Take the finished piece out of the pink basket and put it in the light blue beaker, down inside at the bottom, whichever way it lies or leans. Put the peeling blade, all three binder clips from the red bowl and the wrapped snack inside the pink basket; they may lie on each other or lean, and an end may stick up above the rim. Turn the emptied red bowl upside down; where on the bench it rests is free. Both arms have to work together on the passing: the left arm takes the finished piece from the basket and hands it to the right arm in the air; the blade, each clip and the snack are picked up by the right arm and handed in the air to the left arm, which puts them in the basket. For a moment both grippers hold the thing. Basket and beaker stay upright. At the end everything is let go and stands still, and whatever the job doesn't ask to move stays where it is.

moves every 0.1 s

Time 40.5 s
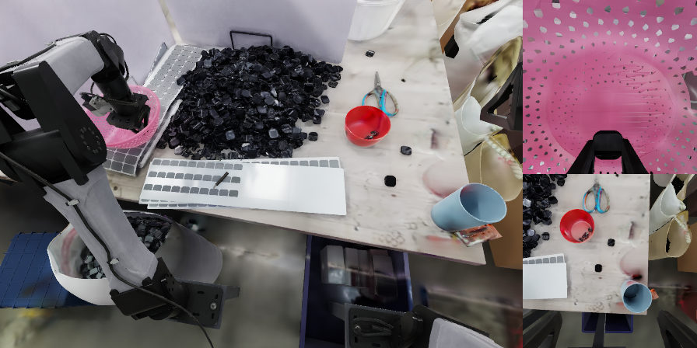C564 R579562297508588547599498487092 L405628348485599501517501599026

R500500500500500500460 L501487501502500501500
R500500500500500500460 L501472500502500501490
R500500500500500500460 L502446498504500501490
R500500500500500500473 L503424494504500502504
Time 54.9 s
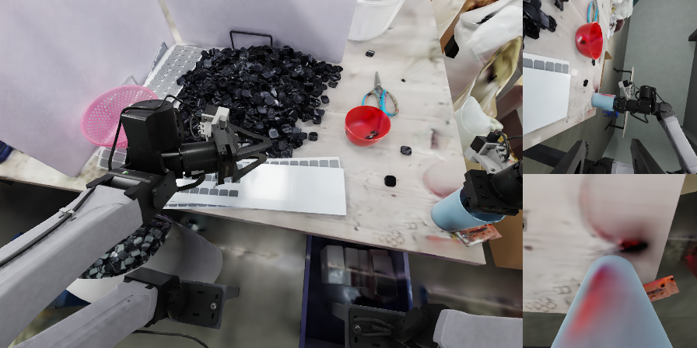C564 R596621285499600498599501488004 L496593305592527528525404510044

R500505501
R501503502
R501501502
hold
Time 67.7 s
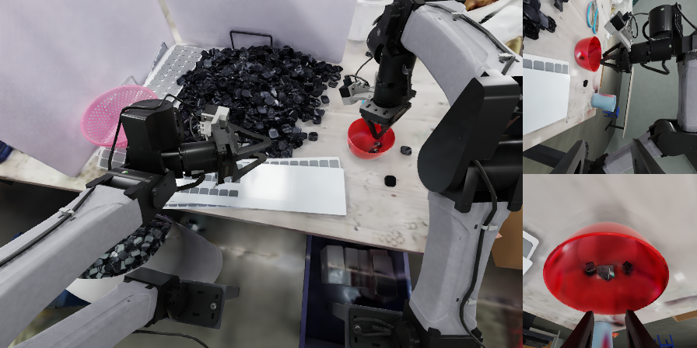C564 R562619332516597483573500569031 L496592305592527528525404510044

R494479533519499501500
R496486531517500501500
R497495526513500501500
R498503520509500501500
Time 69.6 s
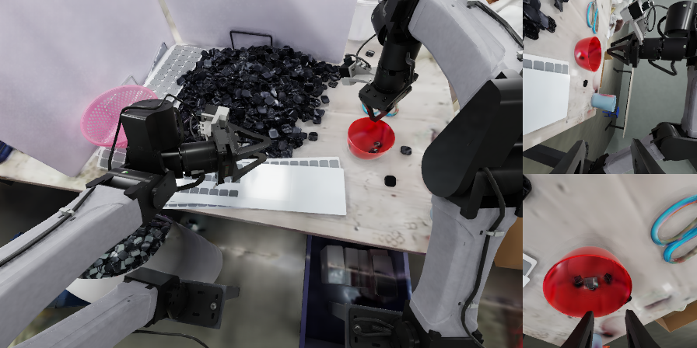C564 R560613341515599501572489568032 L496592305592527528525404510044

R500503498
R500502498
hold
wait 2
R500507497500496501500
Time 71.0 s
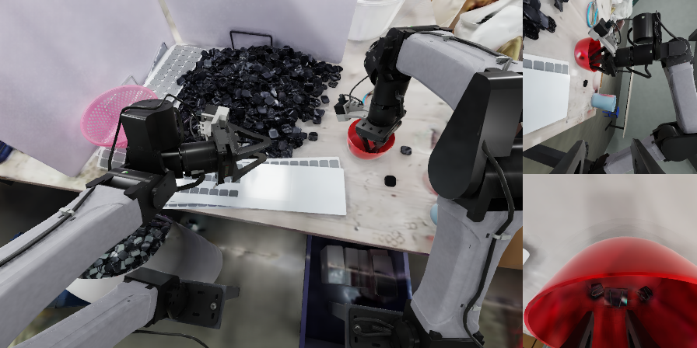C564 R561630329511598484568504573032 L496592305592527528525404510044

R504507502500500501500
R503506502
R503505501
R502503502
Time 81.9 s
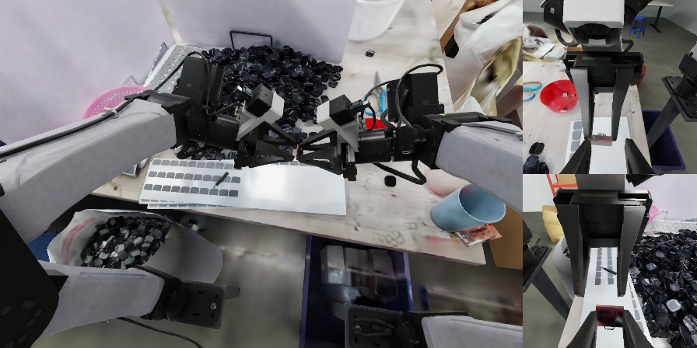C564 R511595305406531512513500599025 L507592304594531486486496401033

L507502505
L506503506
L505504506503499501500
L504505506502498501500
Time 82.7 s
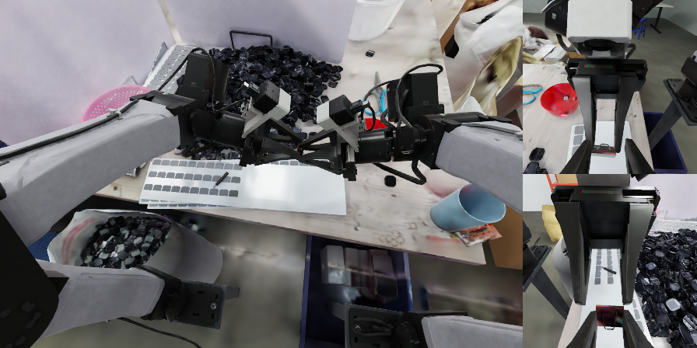C564 R511595305406531513513500599025 L510592305594531486486496401033

L500506503
L500505503
L500504502
L500502502
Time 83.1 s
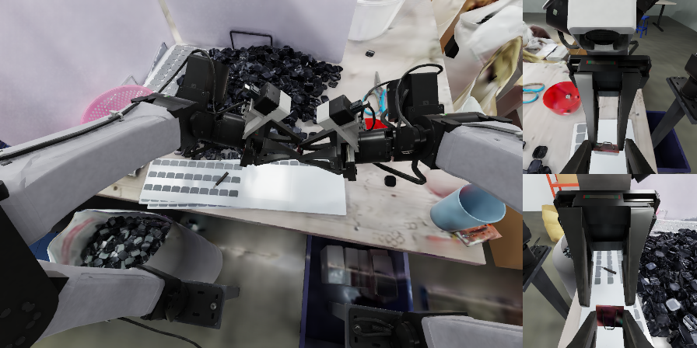C564 R511595305406531513513500599025 L510593306594532487487498401033

hold
L501503501
L501504501
L501504500
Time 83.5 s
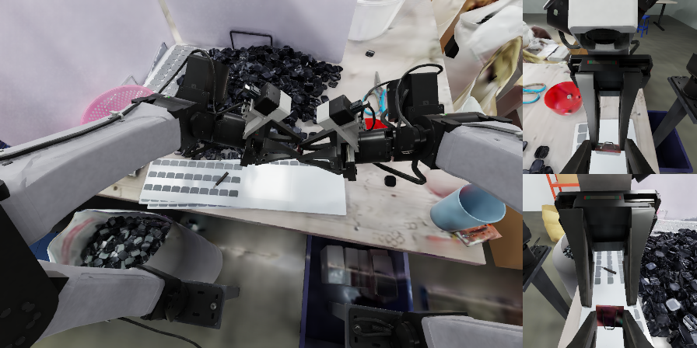C564 R511595305406531513513500599025 L510593306594532488488499401033

L501504500
L500503500
L500503500
L500503500
L500503500
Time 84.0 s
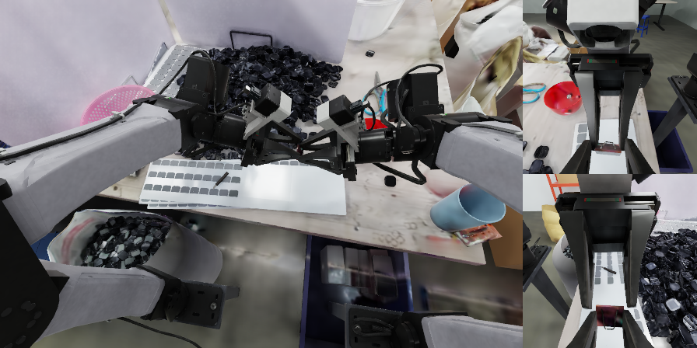C564 R511595305406531513513500599025 L510593306594532488488499401033

L500502500
hold
hold
hold
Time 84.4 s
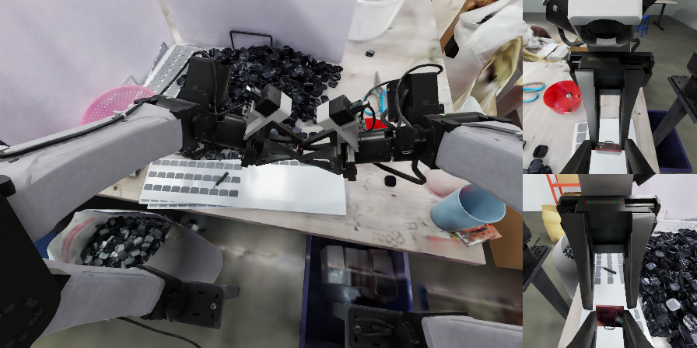C564 R511595305406531513513500599025 L510594306594532488488498401033

L500500499500501500487
L500500500500501500487
L500499499500501499493
hold
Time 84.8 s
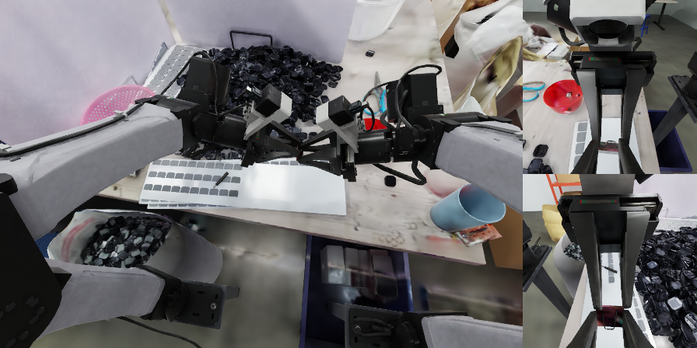C564 R511595305406532512513501599025 L510594306594532488488498401021

L500498499
L500498499
hold
hold
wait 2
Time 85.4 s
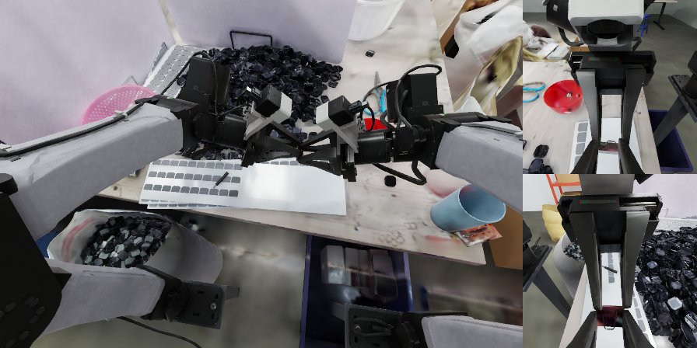C564 R511595305406532512513501599025 L510594306594532488487499401021

hold
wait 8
R501502499500500499500 L496500495495500501500
R501505497499500498500 L491502490491501503500
R503510493496500493500 L486502491479496507500
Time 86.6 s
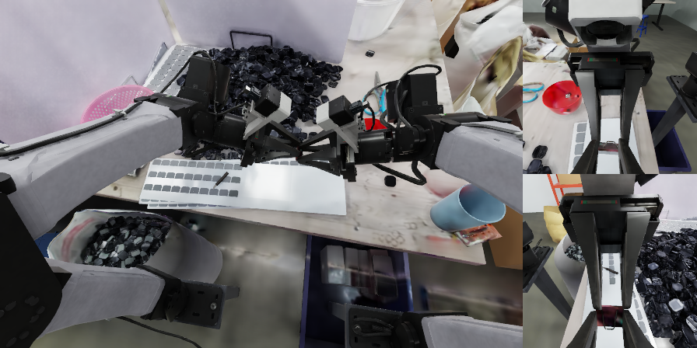C564 R511595304406531511512502599025 L509593306594532486487496401021

R506516491494500487500 L482502492466491511500
R509518491493500482500 L482503496458486514500
R511520491492500479500 L484504500454481517500
R511521489490500478500 L485505502454479518500
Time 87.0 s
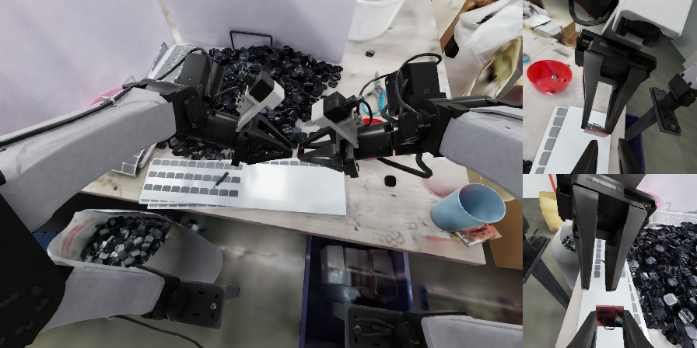C564 R512595305410541512512499599025 L506592304593534483498461408021

R511521489490500478500 L486506503454478519500
R510520488490499478500 L485506507456476520500
R509519487491499478500 L485507509457475520500
R509519486490499479500 L487508511458474520500
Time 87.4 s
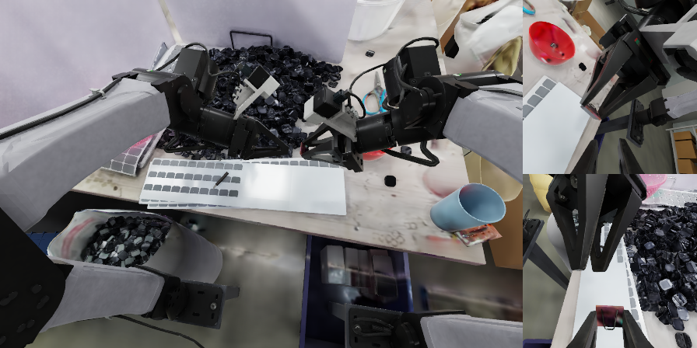C564 R514595306417555511512498599025 L503591304591538484519427434021

R510518486490499479500 L490509512459473520500
R510516488491499480500 L493508513460472519500
R509514489492498480500 L495508514461471519500
R506511490493498484500 L500506515466473516500
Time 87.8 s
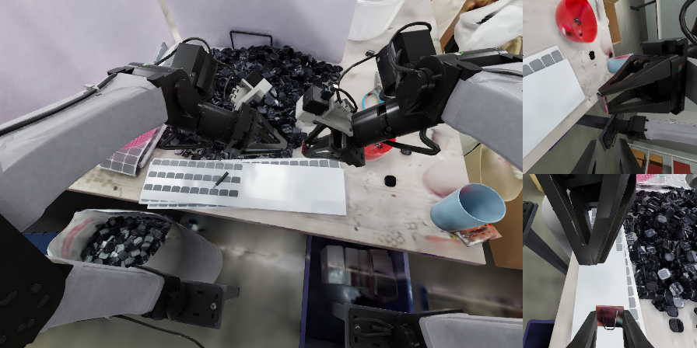C564 R514595307426566510511497599025 L503591305589544487540412475021

R503509491495498488500 L505504517471474513500
R502509491495498492500 L513505514485483509500
R501509491495499495500 L518506512498491505500
R502509490495499496500 L515509505504496505500
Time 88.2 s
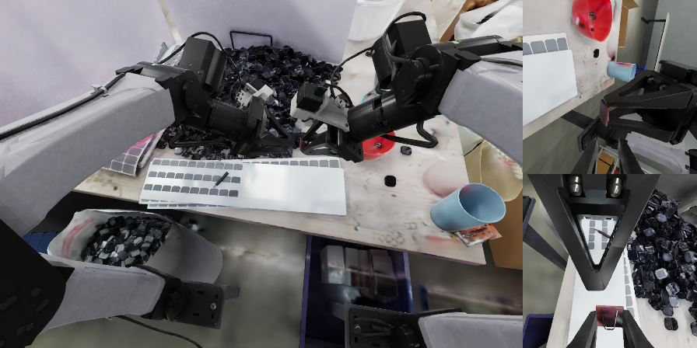C564 R513594308428569510510496599025 L507591306588545488546411499021

R503510489495499496500 L509515498504499505500
R503510489495499496500 L503515499503498506500
R503510489495499496500 L500512503504497506500
R503510489495499496500 L498509506505497505500
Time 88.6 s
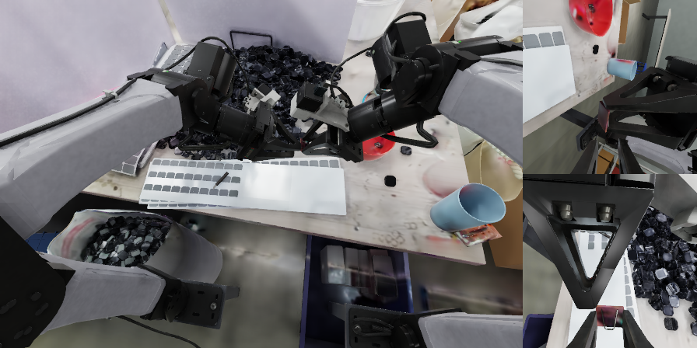C564 R513594308428569510510496599025 L509593304588546486546411499021

R503510489495499496500 L498509507505496505500
R503510490495499496500 L498509507505497505500
R502509492496499496500 L498509507505497505500
R502508494497500497500 L498507505505497505500
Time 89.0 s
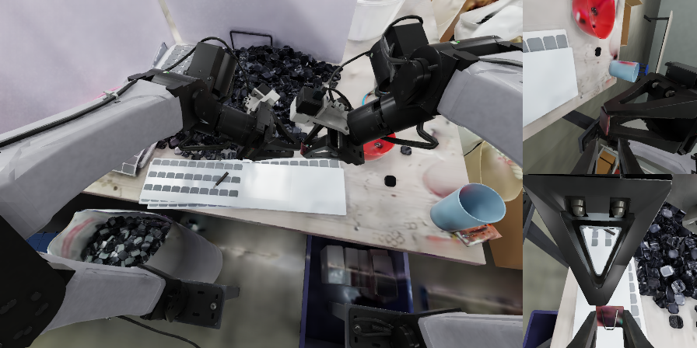C564 R514595306430571508509498600025 L509594305587548487548412499021

R501506496 L498506504504497504500
R501504497 L499502502503498502500
R500503497 L499498502
R500502498 L500495501
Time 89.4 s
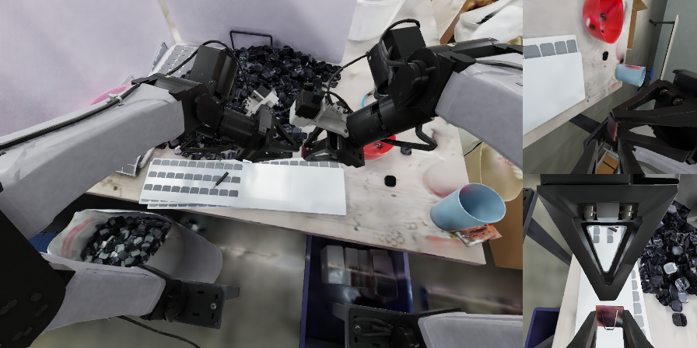C564 R514597306431572507509499600025 L508596306586551490551414498021

L500494499
L500495499
L500497499
hold
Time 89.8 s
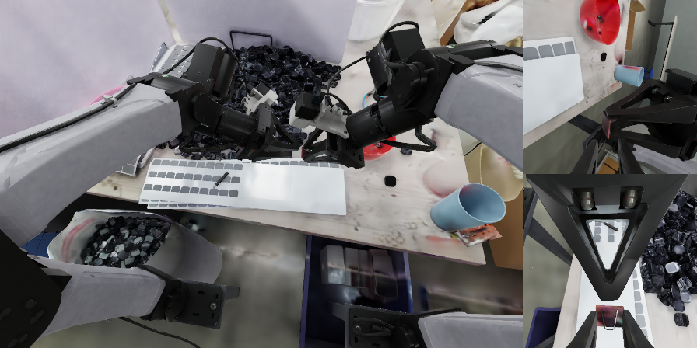C564 R514597305431572506509500600025 L508595306586550491550414497021

hold
R500498501
hold
R500498501
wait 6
L502501499
L503502499
L505503499
L507505500
L508506500
L508507501
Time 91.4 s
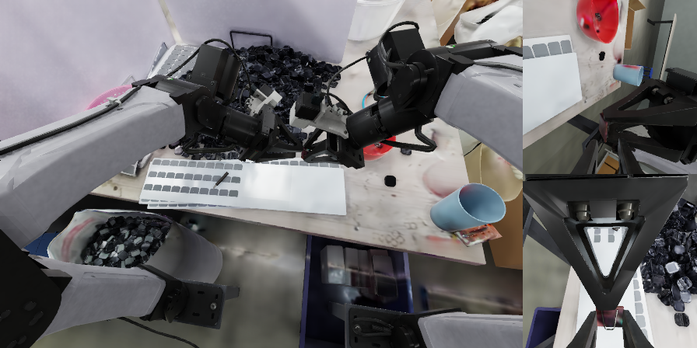C564 R514597305431572506509500600025 L510595305586550490550413496021

L508508502
L508509502
L507509503
L506510504
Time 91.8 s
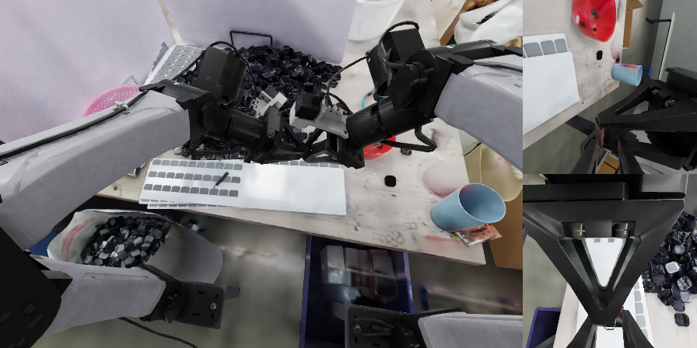C564 R514597305431572506509500600025 L513596304587549490549413496021

L504510505
L502510505
L501510504499499503500
L501510504499499503500
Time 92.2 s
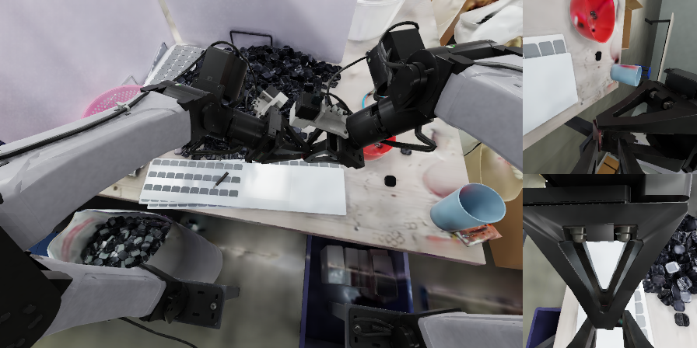C564 R514597305431572506509500600025 L513596305587548490548413496021

L501510504499499503500
L501510504499499503500
L501509504
L501506504
L500502503
